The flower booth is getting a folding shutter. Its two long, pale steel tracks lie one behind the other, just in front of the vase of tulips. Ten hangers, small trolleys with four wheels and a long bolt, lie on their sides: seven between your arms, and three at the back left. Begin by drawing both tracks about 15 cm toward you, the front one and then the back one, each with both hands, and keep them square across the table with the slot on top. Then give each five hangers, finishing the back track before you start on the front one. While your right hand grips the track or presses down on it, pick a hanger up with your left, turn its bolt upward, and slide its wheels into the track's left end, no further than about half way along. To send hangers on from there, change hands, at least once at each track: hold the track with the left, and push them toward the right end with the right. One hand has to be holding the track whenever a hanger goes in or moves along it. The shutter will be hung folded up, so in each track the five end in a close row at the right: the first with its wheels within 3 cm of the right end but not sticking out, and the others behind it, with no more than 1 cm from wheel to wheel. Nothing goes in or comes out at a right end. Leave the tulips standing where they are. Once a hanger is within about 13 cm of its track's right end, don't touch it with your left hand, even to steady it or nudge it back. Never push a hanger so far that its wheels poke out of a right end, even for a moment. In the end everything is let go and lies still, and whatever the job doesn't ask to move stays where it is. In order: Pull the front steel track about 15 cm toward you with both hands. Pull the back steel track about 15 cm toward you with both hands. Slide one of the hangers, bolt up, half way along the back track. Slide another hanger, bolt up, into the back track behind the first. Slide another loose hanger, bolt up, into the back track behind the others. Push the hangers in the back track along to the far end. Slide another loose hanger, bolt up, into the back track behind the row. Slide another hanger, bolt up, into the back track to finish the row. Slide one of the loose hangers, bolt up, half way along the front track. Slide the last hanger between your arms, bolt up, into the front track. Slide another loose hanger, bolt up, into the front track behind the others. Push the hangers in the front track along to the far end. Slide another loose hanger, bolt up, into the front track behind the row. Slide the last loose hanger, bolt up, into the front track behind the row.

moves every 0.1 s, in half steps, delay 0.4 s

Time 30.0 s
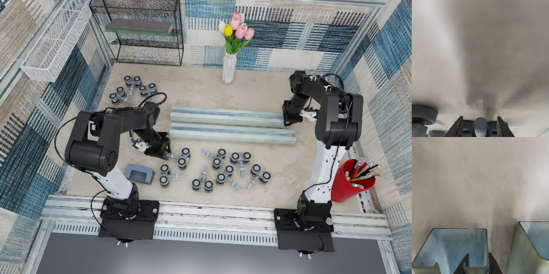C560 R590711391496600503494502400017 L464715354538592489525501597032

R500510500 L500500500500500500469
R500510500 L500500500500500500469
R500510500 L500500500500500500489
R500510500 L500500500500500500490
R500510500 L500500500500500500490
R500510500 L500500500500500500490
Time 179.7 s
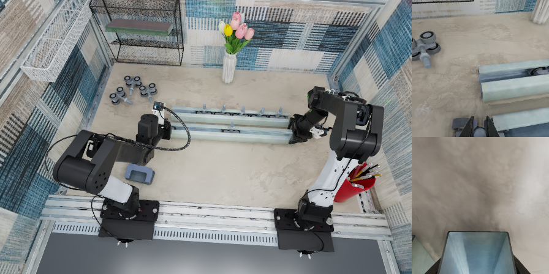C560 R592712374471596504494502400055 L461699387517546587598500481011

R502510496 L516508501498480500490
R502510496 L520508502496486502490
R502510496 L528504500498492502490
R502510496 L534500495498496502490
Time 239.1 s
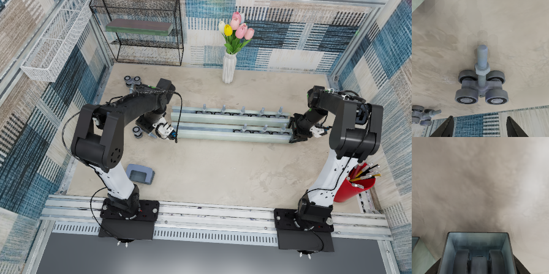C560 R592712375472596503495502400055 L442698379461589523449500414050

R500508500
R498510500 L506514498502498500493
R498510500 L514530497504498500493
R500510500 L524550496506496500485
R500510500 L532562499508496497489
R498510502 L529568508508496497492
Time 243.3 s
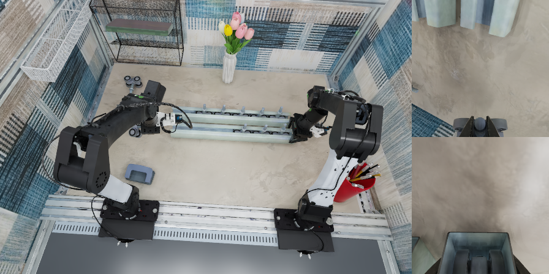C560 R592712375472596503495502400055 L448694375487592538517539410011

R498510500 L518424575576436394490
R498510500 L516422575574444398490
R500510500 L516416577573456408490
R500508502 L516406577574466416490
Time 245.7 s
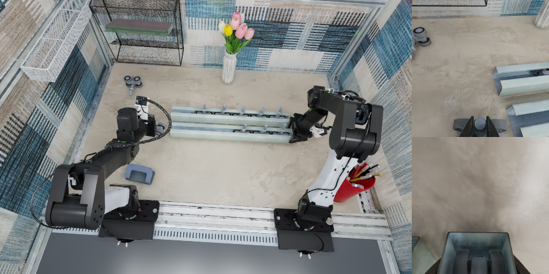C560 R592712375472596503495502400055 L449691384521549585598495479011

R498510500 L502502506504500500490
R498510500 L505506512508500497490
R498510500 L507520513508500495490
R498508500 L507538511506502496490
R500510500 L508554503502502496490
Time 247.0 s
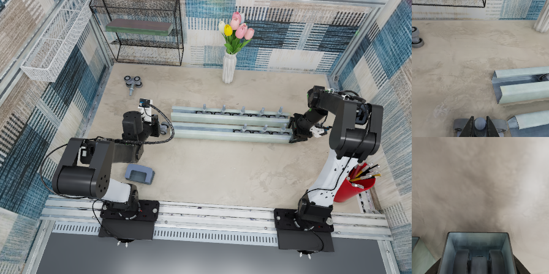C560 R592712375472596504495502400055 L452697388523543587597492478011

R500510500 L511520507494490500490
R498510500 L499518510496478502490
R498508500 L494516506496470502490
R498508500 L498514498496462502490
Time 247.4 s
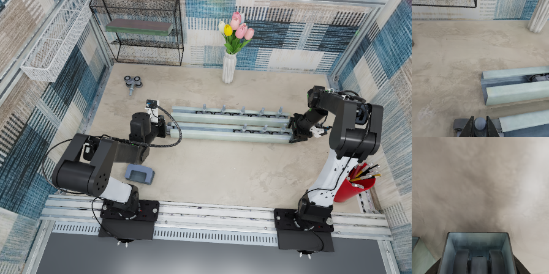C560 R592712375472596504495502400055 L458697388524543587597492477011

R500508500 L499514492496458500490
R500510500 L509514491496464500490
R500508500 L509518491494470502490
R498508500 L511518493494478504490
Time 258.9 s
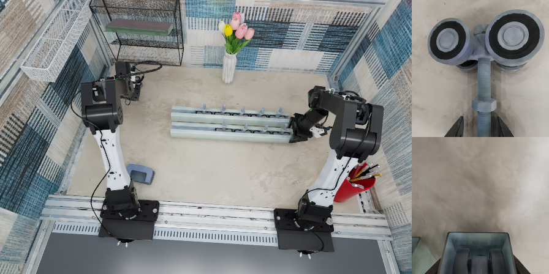C560 R592712375471596504494502400055 L412716434480581555597525499031

R502508500
R500508500
R500508500
R500508500 L500498500500500500470
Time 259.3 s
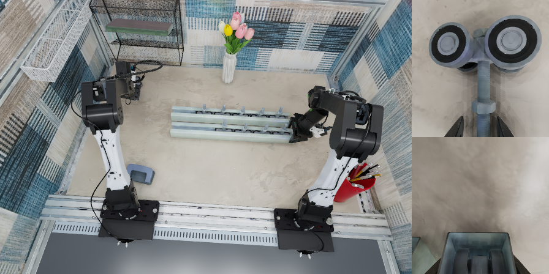C560 R592712375471596504494502400055 L413716435479581555597525499031

R502508500 L500498500500500500470
R502508500 L500498500500500500489
R502508500 L498498500502500500491
R500508500 L498498500502500500490
R502508500 L498498500500500500490
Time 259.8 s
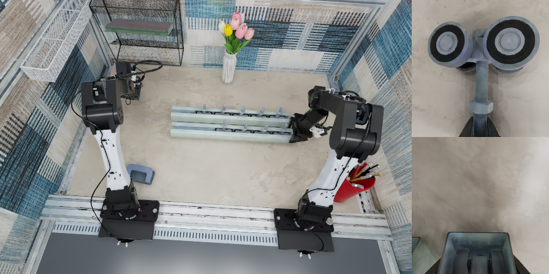C560 R592712375471596504494502400055 L413716435479581555597525499011

R502508500 L503482488
R502508500 L508464473
R500508500 L518438452496516500490
R500508500 L527414436494530500490
R500508500 L538398427492570501490
R502508500 L543388432496606500490
R502508500 L541406435508632497490
R502508500 L538434427517644493490
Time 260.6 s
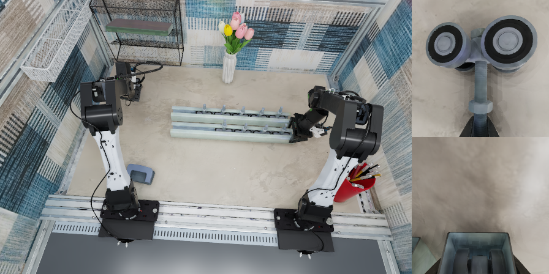C560 R592712375471596504494502400055 L414715430480583552597525496011

R500508500 L538482427525632490490
R500508500 L545514430529620486490
R502508500 L545526454529586484490
R502508500 L539526481527556484490
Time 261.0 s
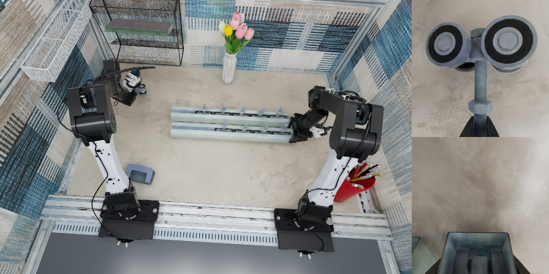C560 R592712375471596504494502400055 L417706417503588547585523453011

R502508500 L534524501523532484490
R502508500 L529522508519520484490
R502508500 L525512506513514485490
R500508500 L524510496507510483490
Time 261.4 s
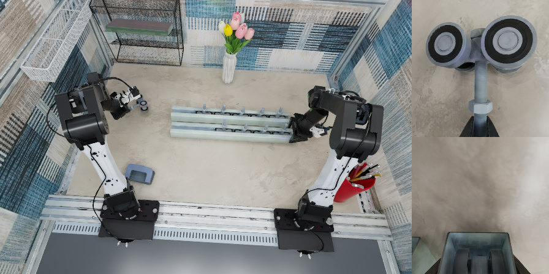C560 R592712375471596504494502400055 L416712406527587542555522419011

R500508500 L521508492503508486490
R502508500 L519508488501506488490
R502508500 L519506488501506488490
R502508500 L519506488501506488490
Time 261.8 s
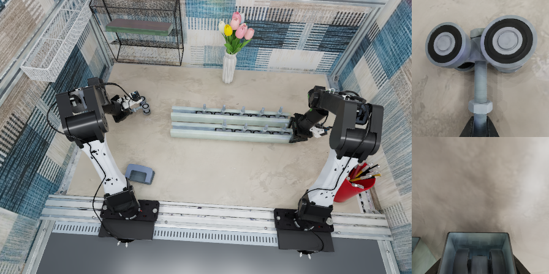C560 R592712375471596504494502400055 L418715407532583545549526417011

R500508500 L519506488501506488490
R500508500 L519506488501506488490
R502508500 L519506488499506488490
R502508500 L517504491497506490490
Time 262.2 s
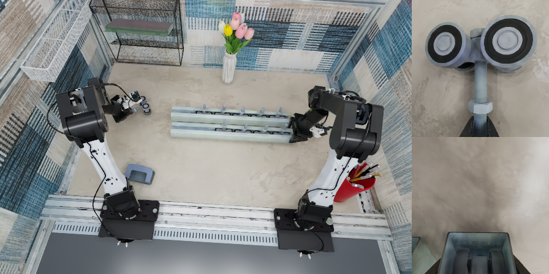C560 R592712375471596504494502400055 L418715407533583546549527417011

R502508500 L513502491497504492490
R500508500 L510502493
R500508500 L506500494
R500508500 L504500494
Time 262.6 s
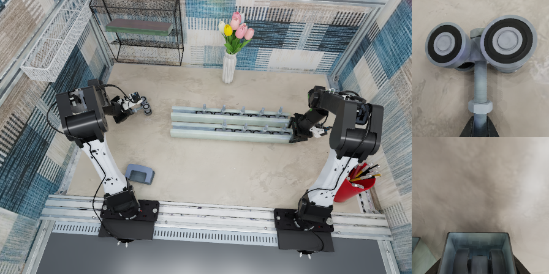C560 R592712375471596504494502400055 L419716407535581546549527417011

R502508500 L504500496
R502508500
R502508500
R502508500 L500500498500500500514
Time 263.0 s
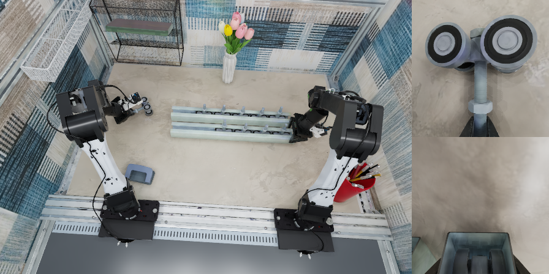C560 R592712375471596504494502400055 L420716406538580546548525416011

R502508500 L500498500500500500510
R500508500 L496488494500500502524
R500508500 L485482489500500506514
R500508500 L470458476500498506509
R502508500 L457432467500496506500
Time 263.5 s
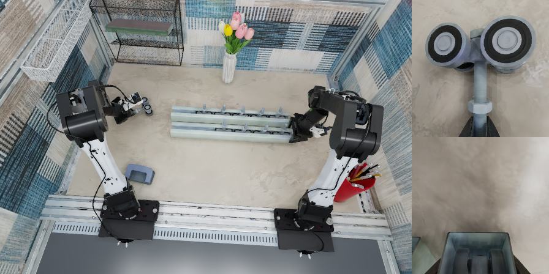C560 R592712375471596504494502400055 L421716406539580545548524415017

R502508500 L455418467492476497500
R502508500 L464416473481458487500
R502508500 L481438489462428471500
R500508500 L492456499447402458500
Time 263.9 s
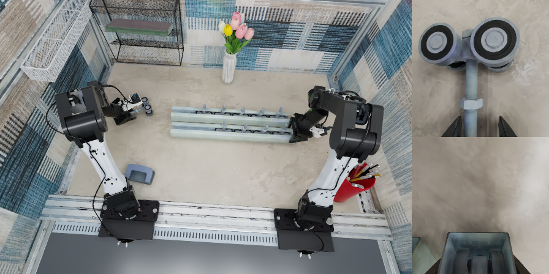C560 R592712375471596504494502400055 L420715403542580543548521415035

R500508500 L498470506438386451510
R500508500 L499474508434376451510
R502508500 L499476512432374453510
R502508500 L499478514432372457506
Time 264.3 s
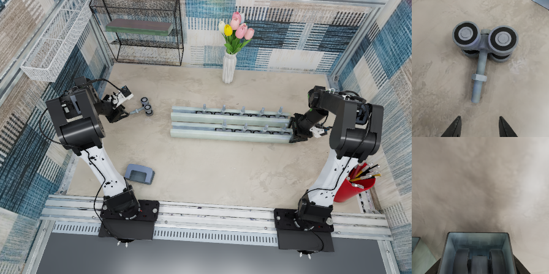C560 R592712375471596504494502400055 L416705400541580543566507425035

R502508500 L495480516433370459500
R502508500 L493486517433368461500
R502508500 L493488515433366463500
R500508500 L493492515433364463500
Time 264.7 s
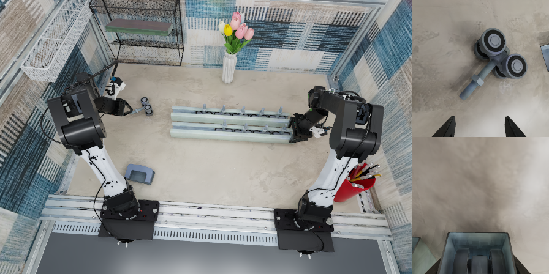C560 R592712375471596504494502400055 L419702400542582539590465475048

R500508500 L493496515433364465500
R502508500 L491498515433364467500
R502508500 L491500515435362469500
R502508500 L491500513435360469500
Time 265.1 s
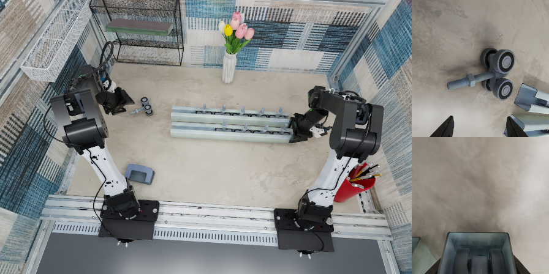C560 R592712375471596504494502400055 L422698402541584535574447541050

R500508500 L491500511440364473500
R500508500 L489502511442368476500
R502508500 L487510511455394485500
R502508500 L485518511465420493500
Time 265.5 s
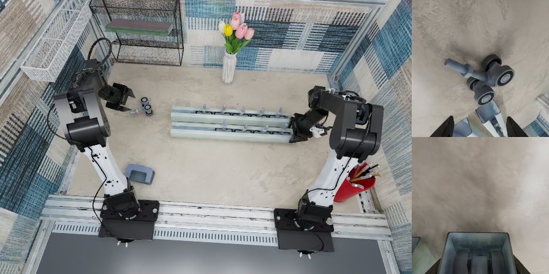C560 R592712375471596504494502400055 L425696405539586532521457588050

R502508500 L482524505476450502500
R500508500 L480524504487472509500
R500508500 L478518504493486513500
R502508500 L478512506495492514500
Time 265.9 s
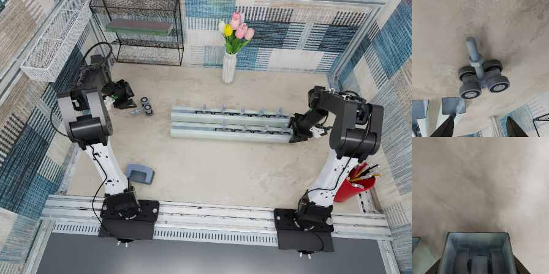C560 R592712375471596504494502400055 L427695407537588531469480593050

R502508500 L478512504495494516500
R502508500 L478512504497494516500
R500508500 L478510506497494516500
R500508500 L478510506497494516500
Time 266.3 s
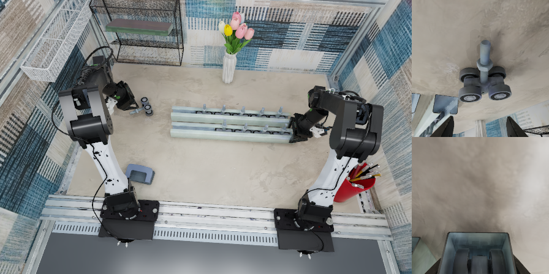C560 R592712375471596504494502400055 L427697407536589529453491588050

R500508500 L482508505499496514500
R502508500 L484506505499496512500
R502508500 L488502505501498508500
R502508500 L492500503
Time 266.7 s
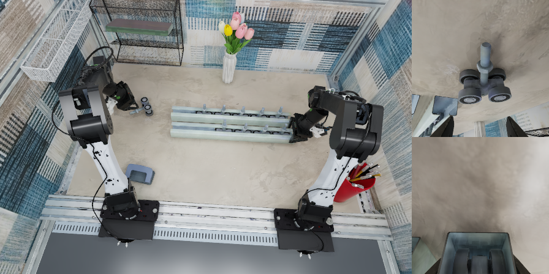C560 R592712375471596504494502400055 L427698407535589528452491587050

R502508500 L496500502
R502508500
R500508500
R500508500
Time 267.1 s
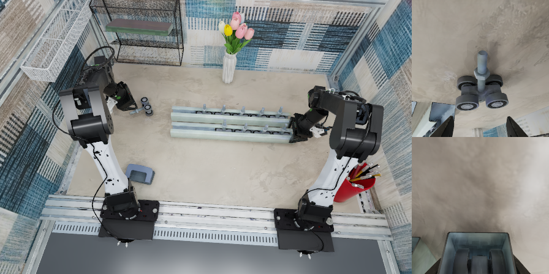C560 R592712375471596504494502400055 L425699407530591528451490587050

R500508500
R502508500 L494512502502502500493
R502508500 L486526503504504500493
R502508500 L478548500504504500485
R502508500 L475566492502504500489
R502508500 L475576490500504500492
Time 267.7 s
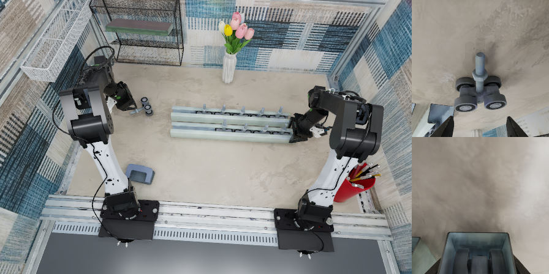C560 R592712375471596504494502400055 L425699407529591528451489586049

R500508500 L481574493
R500508500 L490556497500504498500
R500508500 L497542492
R502508500 L497524490
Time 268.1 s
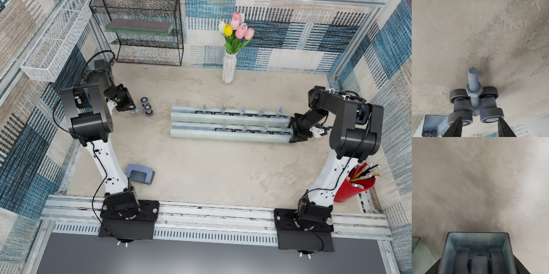C560 R592712375471596504494502400055 L422705408529591529452487587033

R502508500 L499516488
R502508500 L499510488
R502508500 L499510488
R502508500 L501510486
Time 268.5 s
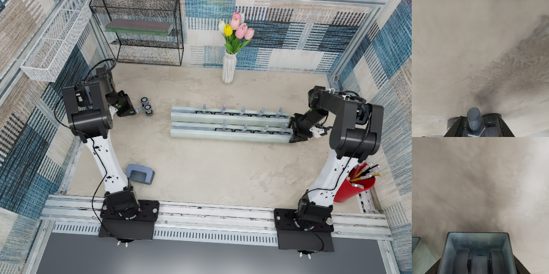C560 R592712375471596504494502400055 L421714408529591528453488587032

R500508500 L501510484
R500508500 L501508486
R500508500 L501504492
R502508500
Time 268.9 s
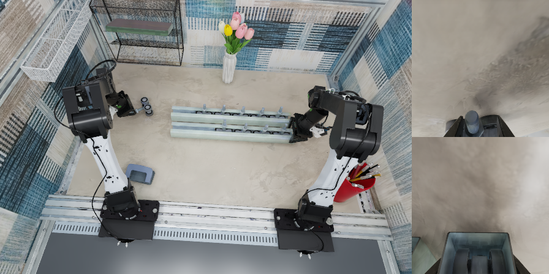C560 R592712375471596504494502400055 L421714409528591529453487587032

R502508500
R502508500
R502508500
R502508500
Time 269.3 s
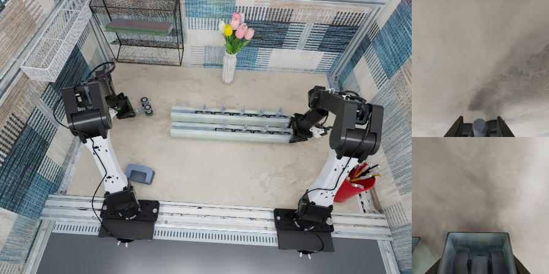C560 R592712375471596504494502400055 L420715407530591528453488587032

R500508500 L500498500498498500469
R500508500 L500498500498498500469
R502508500 L500498502500498500489
R502508500 L500498502498498500490
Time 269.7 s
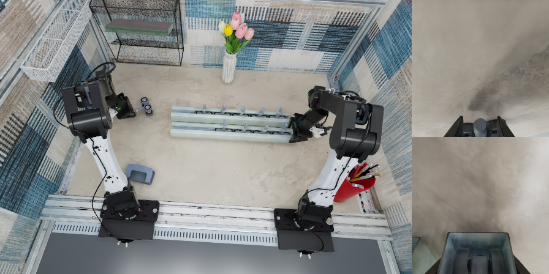C560 R592712375471596504494502400055 L421715407530591528453488588032

R502508500 L500498502498500500490
R500508500 L500498502498500500490
R500508500 L502476498
R502508500 L504454496500502502490
R502508500 L511422491513520509490
R502508500 L521390488527538516490
R500508500 L531362490553568530490
